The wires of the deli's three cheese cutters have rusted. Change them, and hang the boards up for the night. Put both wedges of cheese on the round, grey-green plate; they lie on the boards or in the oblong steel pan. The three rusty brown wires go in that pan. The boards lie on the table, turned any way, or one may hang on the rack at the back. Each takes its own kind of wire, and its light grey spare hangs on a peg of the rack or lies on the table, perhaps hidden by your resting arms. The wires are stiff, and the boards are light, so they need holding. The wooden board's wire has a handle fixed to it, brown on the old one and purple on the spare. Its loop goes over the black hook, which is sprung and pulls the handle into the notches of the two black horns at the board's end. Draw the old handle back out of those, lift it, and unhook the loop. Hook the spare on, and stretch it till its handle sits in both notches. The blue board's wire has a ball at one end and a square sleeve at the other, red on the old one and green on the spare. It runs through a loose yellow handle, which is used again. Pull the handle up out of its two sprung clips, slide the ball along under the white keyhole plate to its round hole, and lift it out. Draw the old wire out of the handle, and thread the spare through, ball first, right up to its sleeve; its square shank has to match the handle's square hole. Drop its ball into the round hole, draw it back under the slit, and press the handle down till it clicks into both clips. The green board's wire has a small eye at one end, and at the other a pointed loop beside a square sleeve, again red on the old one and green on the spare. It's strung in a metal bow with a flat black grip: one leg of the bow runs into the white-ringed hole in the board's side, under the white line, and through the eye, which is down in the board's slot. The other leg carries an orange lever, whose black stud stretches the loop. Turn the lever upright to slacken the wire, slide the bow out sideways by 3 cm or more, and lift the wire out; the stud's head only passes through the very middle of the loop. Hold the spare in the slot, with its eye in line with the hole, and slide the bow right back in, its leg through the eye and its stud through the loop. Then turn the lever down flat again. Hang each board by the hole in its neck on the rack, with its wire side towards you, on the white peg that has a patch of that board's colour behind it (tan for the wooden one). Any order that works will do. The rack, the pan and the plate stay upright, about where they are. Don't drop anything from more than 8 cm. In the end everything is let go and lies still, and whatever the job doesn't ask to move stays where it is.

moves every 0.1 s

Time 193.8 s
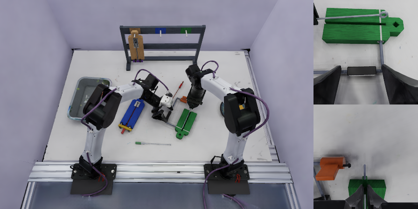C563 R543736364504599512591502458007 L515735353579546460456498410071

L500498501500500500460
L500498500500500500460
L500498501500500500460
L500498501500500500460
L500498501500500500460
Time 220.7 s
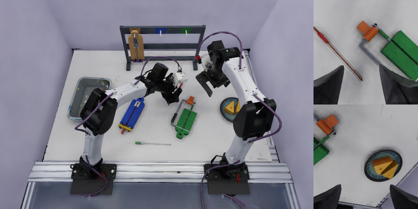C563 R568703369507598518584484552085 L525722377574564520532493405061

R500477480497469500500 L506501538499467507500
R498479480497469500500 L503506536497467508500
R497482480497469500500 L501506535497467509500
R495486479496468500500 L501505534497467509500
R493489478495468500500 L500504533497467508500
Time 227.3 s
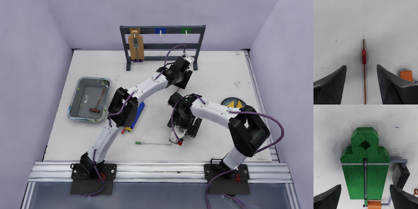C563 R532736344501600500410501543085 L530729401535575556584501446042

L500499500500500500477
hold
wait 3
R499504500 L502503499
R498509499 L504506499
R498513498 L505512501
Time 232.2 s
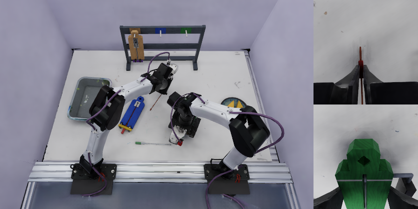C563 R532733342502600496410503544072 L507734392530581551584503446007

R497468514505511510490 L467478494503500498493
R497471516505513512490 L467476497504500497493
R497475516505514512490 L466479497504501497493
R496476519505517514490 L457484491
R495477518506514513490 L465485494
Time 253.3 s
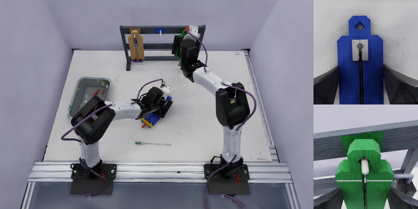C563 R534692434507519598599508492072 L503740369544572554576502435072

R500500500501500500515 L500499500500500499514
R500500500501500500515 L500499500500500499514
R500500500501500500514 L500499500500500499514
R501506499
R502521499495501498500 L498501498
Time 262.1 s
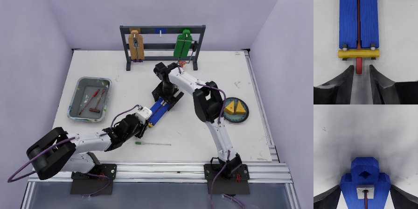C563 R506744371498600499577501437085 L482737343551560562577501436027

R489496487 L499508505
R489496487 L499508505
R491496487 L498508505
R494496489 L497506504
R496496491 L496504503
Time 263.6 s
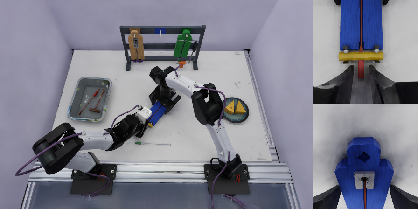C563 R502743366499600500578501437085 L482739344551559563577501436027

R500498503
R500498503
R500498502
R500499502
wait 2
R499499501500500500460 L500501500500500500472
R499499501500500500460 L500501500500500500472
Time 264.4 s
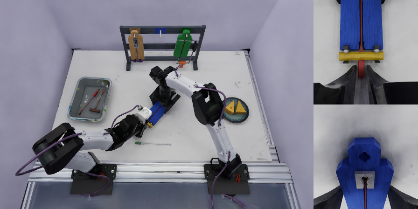C563 R502743367499600501578502437073 L482739344551559562577501436014

R499499501500500500460 L500501500500500500482
R499499501500500500460 L500500501500500500491
R499499501500500500460 L499500501500500500491
R499499501500500500460 L500500501500500500491
R499501501 L500495501497500502491
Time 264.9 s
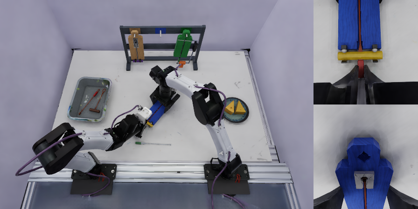C563 R502743367499600502578502437072 L482739344551559562577501436009

R499503499 L500490501494500505491
R500504499 L500486501491500508491
R500504498 L499482501489500509491
R500504498 L499482500488501509491
R499504497 L498483498489501508491
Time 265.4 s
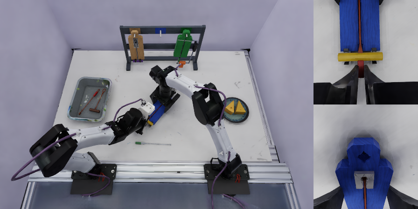C563 R502742368499600502578502437072 L483735345546568557576502436009

R498504497 L498485498490500507491
R498504497 L499490499493500505490
R499503498 L501494501495500503490
R499503498 L502497502497500501490
R499503498 L505497504
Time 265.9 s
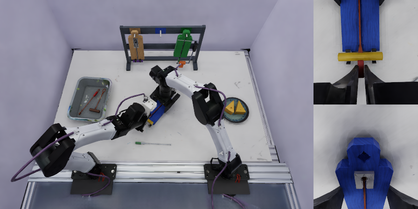C563 R502742368499600502578502437072 L483732346543573553576502435010

R499503498 L506497506
R499503498 L506497506
R500503498 L504497505
R500503498 L503497503
R500503498 L502497502
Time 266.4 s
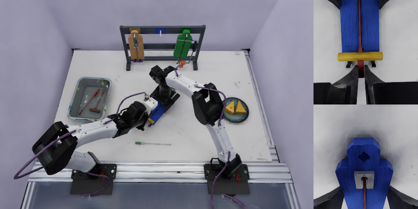C563 R502742368499600502578502437072 L484732347543574553576502435010

R500503498 L503497501
R501503498 L503497501
R501503499 L502498501
R501503499 L501498500
R501503499
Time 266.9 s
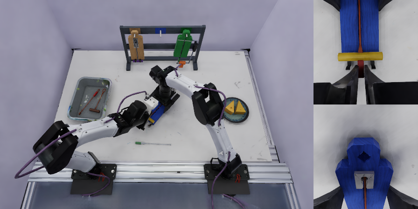C563 R502743367498600502578503437072 L484732347542574552576502435010

R502503499
R502502500
R502501500 L501498501
R501501500 L501498501
L501498501
L501498501
L501498501
L501498501
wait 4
L500496500502500498491
L498493500505500497491
L497491499510500493491
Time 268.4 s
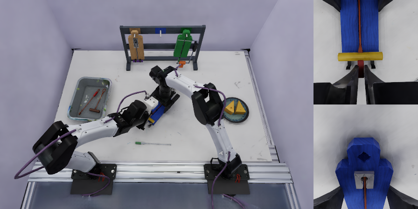C563 R502743367498600501577502437072 L484731347543574552576501435010

L495491497515499489490
L496494498513499491490
L499496500510499494490
L502496504507499497490
L500499503505499499490
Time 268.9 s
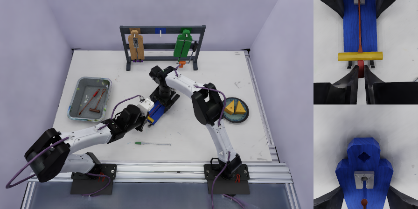C563 R502743367498600501577502437072 L484728347550564559576500435010

L497503500503499501490
L496505499
L496505498
L498503499
hold
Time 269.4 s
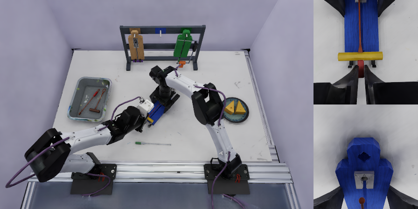C563 R502743367498600501577502437072 L483730347549563560576502436010

hold
hold
hold
hold
hold
R501499500500500500515
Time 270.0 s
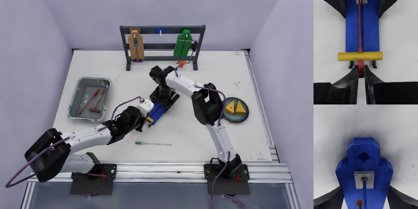C563 R502743367498600501577502437072 L483729347549563561577502436010

R501497500500500500515
R501482499501500500514 L496500494
R501466498 L492500490
R500459500503499501500 L491500488
R506456497511495502500 L488501485
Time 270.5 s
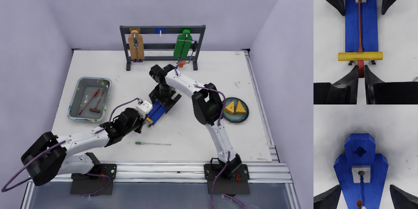C563 R503740366500600499578500437085 L482728345551561561576502435010

R512457490518491502500 L486503483
R516458486524488502500 L482506480497499502490
R511457491530485504500 L480506479497499502490
R504462501533484506500 L480506479497498502490
R503469505533484505500 L479508478496498503490
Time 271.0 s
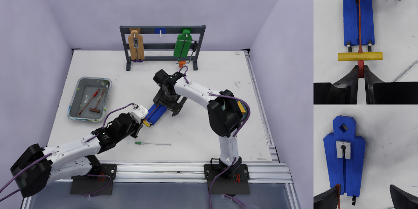C563 R509731358499598519585511449085 L478725339554557561574502433009

R504472506532484503500 L475509482495498504491
R506472507533484502500 L471509486494498505491
R507470508533484501500 L474504503495499506491
R510470508533485500500 L477502519495499507491
R512471508532486499500 L480500532496500508491
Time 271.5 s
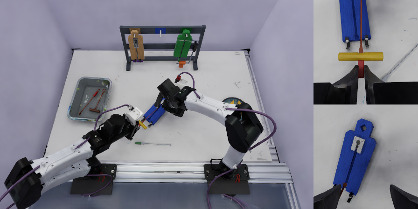C563 R509725358488586549591529471086 L475723337560557557569499428010

R512472504531485498500 L484493540497500507490
R511474500529484497500 L488486543499501504490
R502469506532484501500 L500477538501507500491
R496463512534485504500 L509474534501511498491
R494460514535485506500 L512475532500511498491
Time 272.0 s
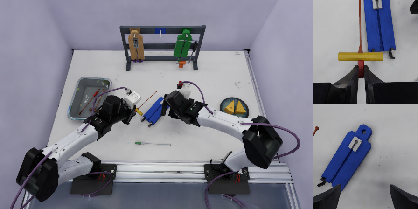C563 R516723354484575564597525494086 L471719353554560559572503431009

R492458515535485507500 L515476531499511498491
R491457514535485507500 L516476529499510498491
R490456514535485507500 L518477528498508498491
R489454513536485507500 L519477526498507499491
R489453514536485508500 L522477524497505499491
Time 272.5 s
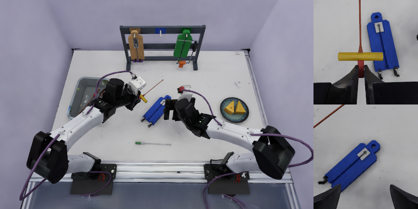C563 R516718356469552580595522522086 L478709367560558555566504425009

R488452513536484509500 L523478523497504499491
R486450512536483509500 L526479520497503499491
R485447511536482510500 L528480519496503499491
R485445513536482510500 L528481518496502499491
R485444513536483511500 L526481520495500500491
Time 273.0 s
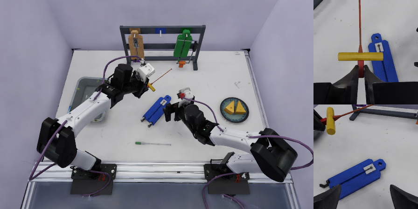C563 R514713359454528584589513544086 L488699376563556554563505422009

R487450510530486510500 L517488513495499500491
R485454510529486509500 L509496506495498500491
R484453511530485508500 L501503499494498500491
R482456513527487508500 L499505497494498500491
R483460512523489508500 L500503498495499500491
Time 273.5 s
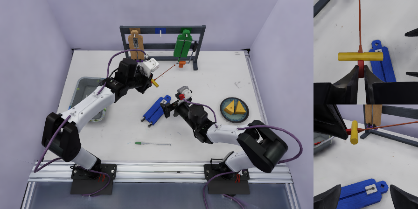C563 R510708365442511581581503558086 L491697379562557554563504422009

R484459509519492508500 L501502499496499499491
R485456509517494509500 L501501500497499499491
R487454510516495509500
R488455511515496509500
R490460510514496508500
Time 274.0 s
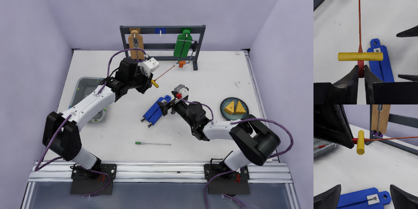C563 R506706367438506578578500562086 L491698379561559553564502423009

R490462510514497508500
R491463508513497508500
R493463506512497508500
R496462504512498508500
R497462503512498508500
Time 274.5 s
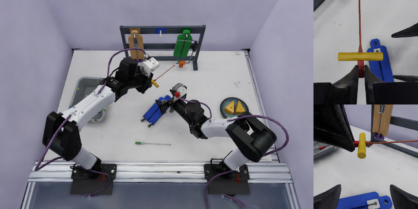C563 R504706369437504577577499563086 L491698379561559553564502423009

R497463503512498508500
R497463503512498508500
R497465503511499508500
R498471501509499507500
R499479500506499505500
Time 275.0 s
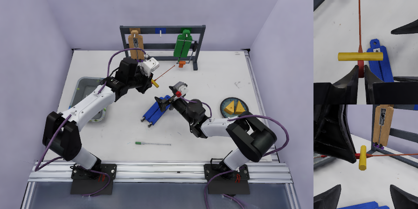C563 R503700370436495577577498564086 L491697379562559552564501423009

R500486499504500503500
R501492499
R501497500
hold
R500504500
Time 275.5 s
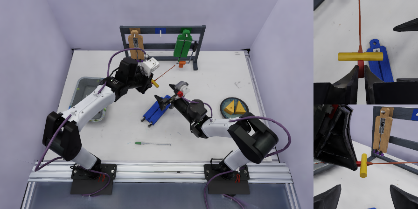C563 R503696370436491576576497564086 L492697378562559552564501423010

R500504500
R500504500
R500504500
R500504500
R500504500
R500504500
R500503500
R500503500
R501502501
hold
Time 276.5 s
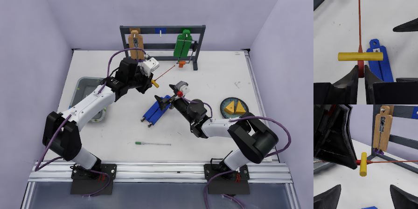C563 R503697370436492576577497564086 L492697378562559552564501423010

hold
R500500500500500500460
R500500500500500500460
R500501500500500500460
R500501500500500500484
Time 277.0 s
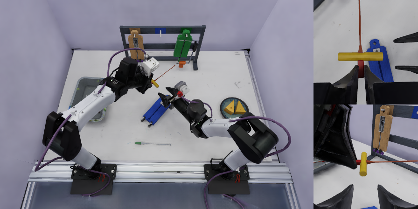C563 R503697370436492576577497564039 L492697378562559552564501423010

R500500500500500500489
hold
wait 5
R496497500501499499500
R492494501502499498500
R488494506
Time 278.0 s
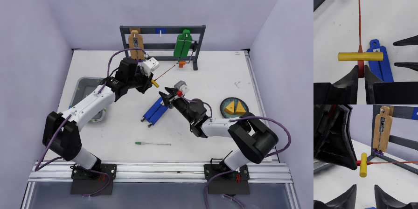C563 R503696371436492576577497564032 L492697379562558552564501423010

R486495510
R486500511
R490507507498499498500
R491509505498499498500
R492507505
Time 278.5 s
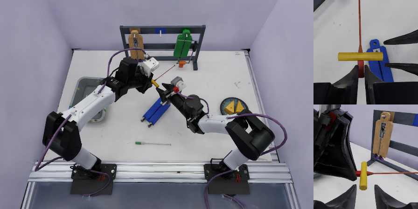C563 R500693375436490576577495564032 L492697379562558552564501423010

R490505506
R490504507
R491504506
R491505505
R493507503
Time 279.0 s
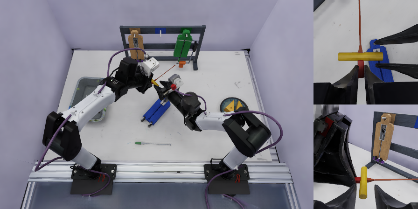C563 R497692377436490576577495564032 L492697379562558552564501423010

R495507501
R496507500
R496506500
R496506500
R496506500
R497506499
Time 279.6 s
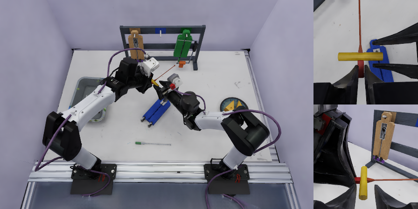C563 R497694378436491576577495564032 L492697379562558552564501423010

R498504499
R498501498
R499500499
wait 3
R500502500
R499504499
R499504499
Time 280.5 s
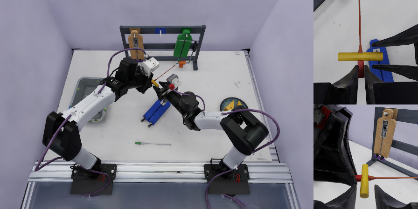C563 R496695378435492576576495564032 L492697379562558552564501423010

R500502499
hold
R501498499
R501498499
R501498499
R501498499
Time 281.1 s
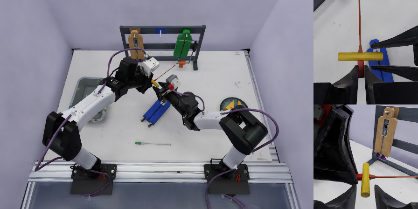C563 R496696378435492576576495565032 L492697379562558552564501423010

hold
hold
hold
R501503499
R501503499
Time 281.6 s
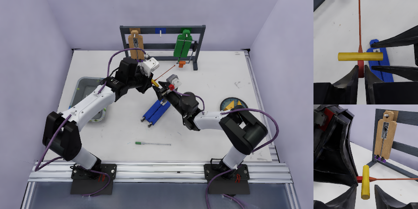C563 R496694378435491576576495565032 L492697379562558552564501423010

R501504499
R501504499
R501504499
R500502500
hold
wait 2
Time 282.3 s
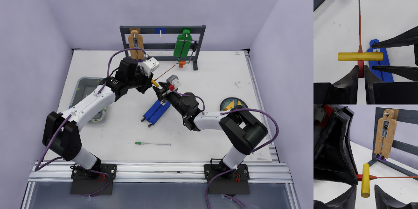C563 R496695377435491576576495565032 L492697379562558552564501423010

R500501500500500500467
R500501500500500500467
R500501500500500500479
R499500499499499500488
R498500499499499500488
R498500499499499500488
L495500496
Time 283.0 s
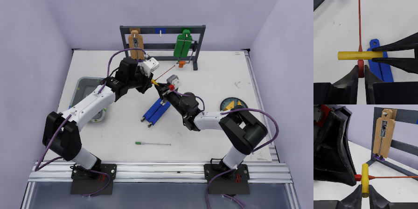C563 R496695378436491576577495564013 L492697378562559552564501423010

L490500491
L483501484
R500498500 L477498479
R502495502 L469496472
R502494502 L465495468
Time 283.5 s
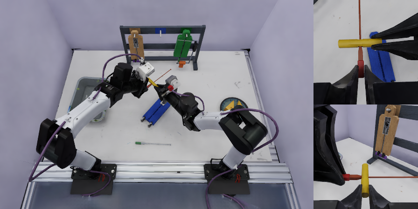C563 R496697377435494575576495565013 L485699373562558553564502423010

R502494502 L470496473
R502495502 L470497471
R502496502 L470498471
R502498502 L473500473
R501498501 L472500471
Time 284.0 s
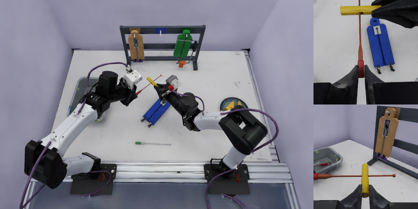C563 R495696377435492575576495565013 L474698364562558554564502424010

L472500472498502501490
L472501472497502501490
L473501472497502501490
L474503472
L474504471
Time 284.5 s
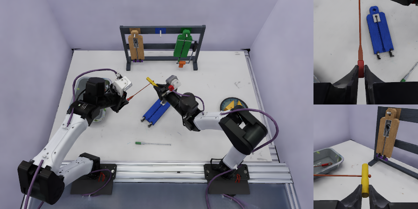C563 R494695376433492574574496567013 L464697357562557553564503423009

R501500502 L467505470497500500491
R506501506500503499490 L461507468496499501490
R512503511500506498490 L464508470495498502490
R511504510500506498490 L461513482494496503490
L465518490492498502491
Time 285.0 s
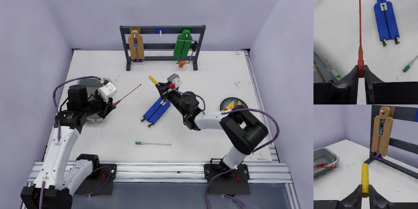C563 R497696379437493577578496563013 L451696351559556558567506426009

R493499493502496500490 L461522497490497501491
R492498492502495500490 L473518496492499501491
R492498493501496501490 L476514497493500500491
R493498494501496501490 L475510500495500499491
R494498494501496501490 L465510504495497499491
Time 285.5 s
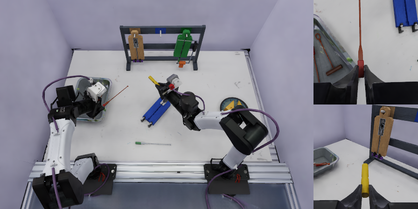C563 R497696378437493577578495563013 L435704355551563558574503432009

R496498496501497501490 L473506503496498499491
R498499497 L475503504497499499491
R499500498 L474502505498499499491
R499502499 L466504508496497499491
R500503499 L474504505496497498491
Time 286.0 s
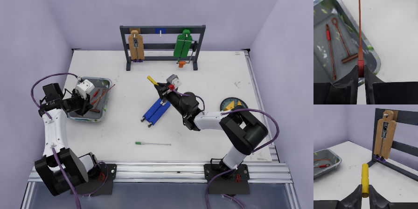C563 R496694378435491576576495564013 L420708359544567560579503438009

R500504500 L475504505497498498491
R501504500 L473503505497497498491
R501504500 L465504508497495498491
R501504500 L473503506497496498491
R501503500 L475507506497497498491
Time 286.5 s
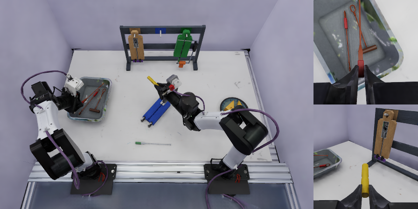C563 R496695377435491576576495565013 L408712363539569561582503443010

R500503500 L474510507498497499490
R500502501 L467513510498495499490
L474521508499496499490
L485523505
L494522502
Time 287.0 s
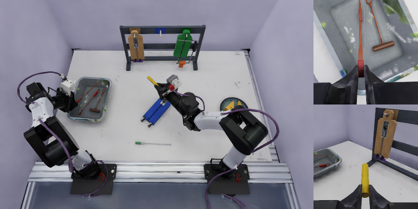C563 R496695377435491576576495565013 L398719367536571561585502447010

L499524498
L500521496498499497490
L500518496498499497490
L501515496498499497490
L501514495498499497490
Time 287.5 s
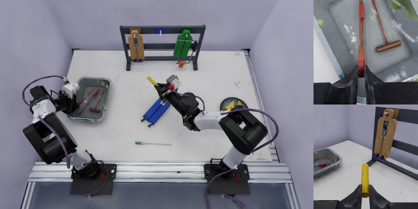C563 R496695377435492576576495565013 L398725368535570562585504447010

L502515494497499497490
L503514493497499497490
L503515493497499497490
L503513493497499496490
L503510493497499496490
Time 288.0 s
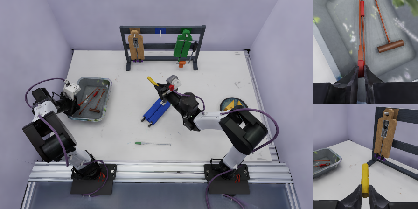C563 R496695377435492576576495565013 L397729368535570562585505447010

L503507493497499496490
L503505493497499496490
L504506492496499496490
L504506492496499496490
L504505492496499496490
L505504492496499496490
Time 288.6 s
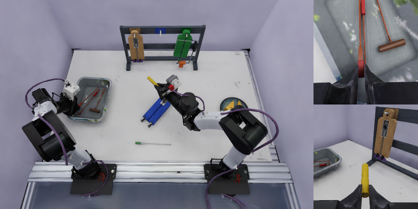C563 R496695377435492576576495565013 L397730368535570562585504447010

L505503494497499497490
L504502496498500498490
L503501498
hold
hold
